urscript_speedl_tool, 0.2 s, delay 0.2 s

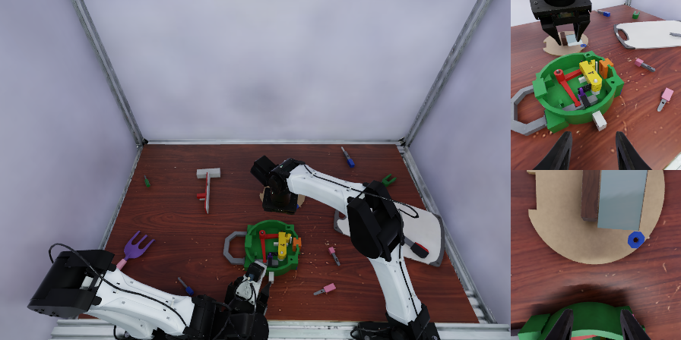R 66 788 517, 5 97 25, 98 0 -17, 41. L 0 755 268, 46 44 77, 86 0 -51, 43. Camera 862, -1 75 66, 100 2 0

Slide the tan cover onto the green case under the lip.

speedl(in_tool([0.062, -0.005, 0.056, -0.05, 0.21, 0.07]), a=5) # right
rq_move(146) # right
speedl(in_tool([0.000, 0.000, 0.000, 0.00, 0.00, 0.00]), a=5) # left
rq_move(140) # left
